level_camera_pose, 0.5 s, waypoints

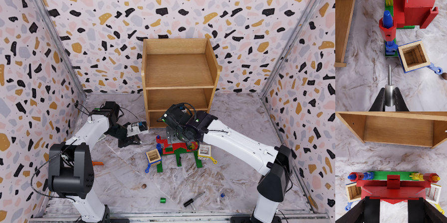R 67 672 436, -6 86 50, 99 -1 12, 76. L -121 754 450, 60 80 8, 12 1 -99, 12. Camera 883, 1 77 64, 100 -2 0
R517668359494586550599499512076 L470689362560580508512501401012

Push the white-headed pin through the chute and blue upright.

R517671359494586550599500512063 L470689362560579508512501401000
